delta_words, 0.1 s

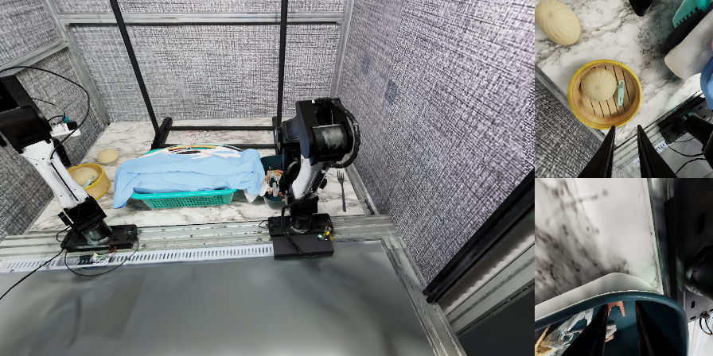R 85 638 623, 3 99 -16, -25 -15 -96, 35. L -661 512 654, 24 96 14, 86 -14 -49, 26. Camera 669, 0 66 75, 100 0 0

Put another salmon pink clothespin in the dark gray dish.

R left 2 down 12 away 5 tipaway 1 tipleft 1 open 1 L right 0 tipaway 0 open 1
